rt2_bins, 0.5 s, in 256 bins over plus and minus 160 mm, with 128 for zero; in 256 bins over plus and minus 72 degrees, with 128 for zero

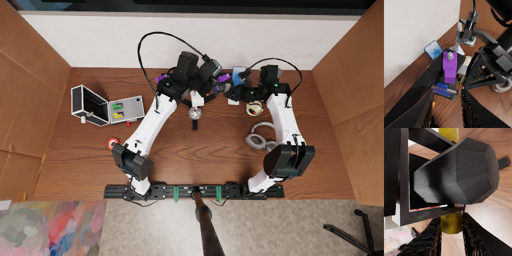R 424 -142 242, 32 72 -61, 20 -69 -70, 22. L 435 -64 332, 44 -74 -51, -85 -53 3, 30. Camera 26 39 902, 33 -2 -94, 0 -100 2

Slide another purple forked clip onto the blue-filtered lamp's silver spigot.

0 132 123 122 102 123 137 255 104 218 110 134 146 134 169
